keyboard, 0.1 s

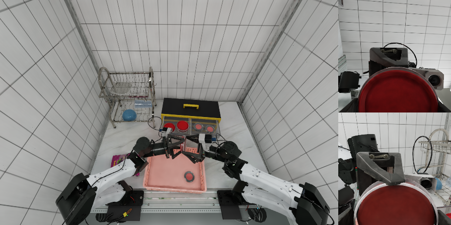R 82 590 299, -96 -11 26, 26 2 97, 81. L 68 593 299, 99 -11 13, -12 -99 6, 82. Camera 886, 0 77 64, 100 0 0

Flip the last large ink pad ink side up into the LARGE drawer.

R> x5 L> x8
